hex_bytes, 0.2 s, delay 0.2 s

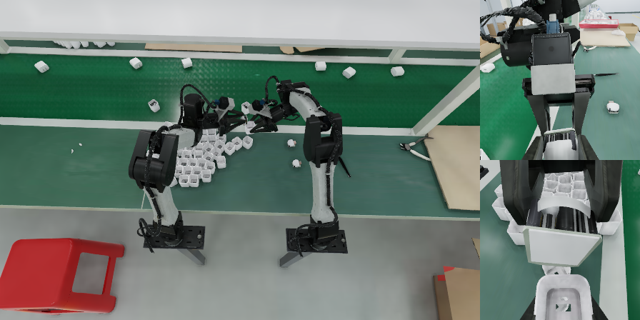R 52 831 577, -84 50 -20, -22 2 98, 33. L 12 762 569, 97 12 20, 20 4 -98, 28. Camera 940, 1 89 46, 100 -1 0

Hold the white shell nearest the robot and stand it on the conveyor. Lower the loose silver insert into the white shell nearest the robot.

800800800800800800C137BE7F782B8088017FAD06
